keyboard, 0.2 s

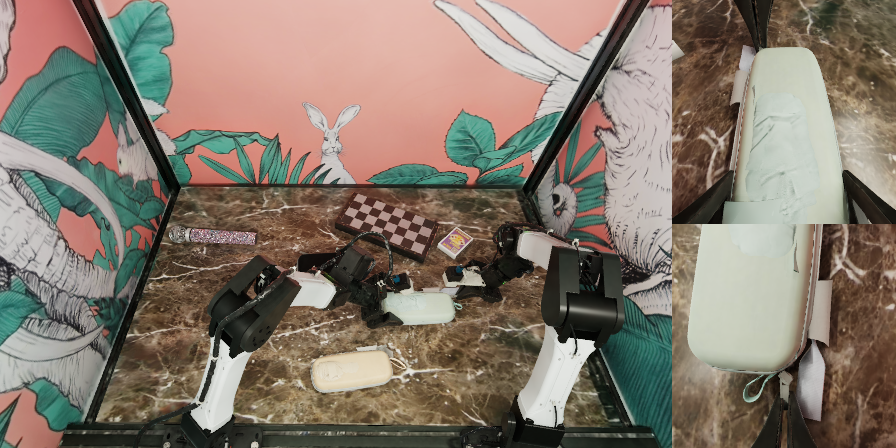R 325 870 470, -51 86 -3, -8 -2 100, 4. L 155 867 436, 81 58 1, 0 1 -100, 80. Camera 895, 0 78 63, 100 0 0

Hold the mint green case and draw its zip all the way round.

R> a6 w6 e1 x4 L> r1 x9
